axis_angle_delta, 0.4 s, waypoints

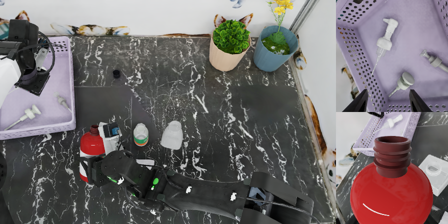R 243 131 120, 53 68 -50, 47 -73 -49, 65. L 472 336 135, 33 31 -89, -28 -87 -40, 58. Camera -4 2 858, 45 -9 -89, -5 -100 7

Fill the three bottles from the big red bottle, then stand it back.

right position: -0.5 -0.1 -3.7; rotation: 0.11 0.99 0.03 20.4; gripper: 2.5
